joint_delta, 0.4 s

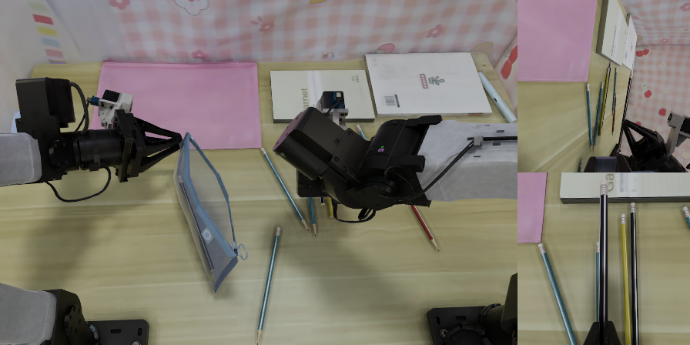R joints 58 92 54 -30 29 52, 252 -62 79, 59 3 -81, 0 -100 -3, 6. L joints 3 86 32 2 62 -43, 297 179 100, 34 -86 -38, 15 -34 93, 16. Camera -52 59 596, 50 -3 -87, -4 -100 1

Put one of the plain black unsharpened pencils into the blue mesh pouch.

R545428669227321491494 L500500500500500500484
